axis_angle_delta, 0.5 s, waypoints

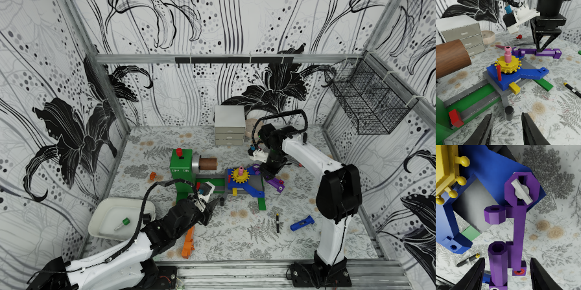R 351 -166 124, 1 -1 -100, 75 -67 2, 53. L 222 76 168, 71 -60 -37, -64 -76 0, 31. Camera -125 60 884, 64 -1 -77, -1 -100 0

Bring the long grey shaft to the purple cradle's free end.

right position: -0.2 -0.1 0.9; rotation: -0.04 -0.25 0.97 0.2; gripper: 5.2
left position: 0.0 0.0 0.0; rotation: 0.53 -0.24 0.81 0.1; gripper: 3.0
